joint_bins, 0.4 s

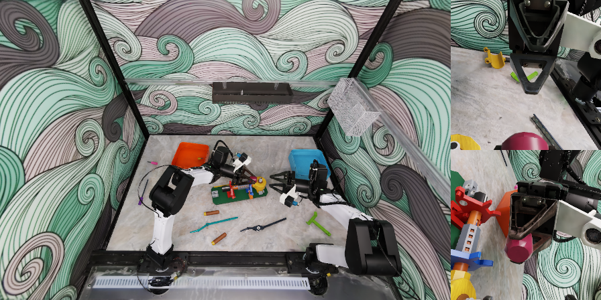R joints -1 76 34 6 -73 -109, 280 -152 188, 27 95 -17, 30 8 95, 49. L joints -31 117 70 19 74 8, 304 -73 163, -30 -95 -13, -92 25 32, 31. Camera -135 54 887, 65 0 -76, 1 -100 1

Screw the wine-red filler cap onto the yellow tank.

128 128 128 128 128 128 134 128 128 128 129 128 126 0
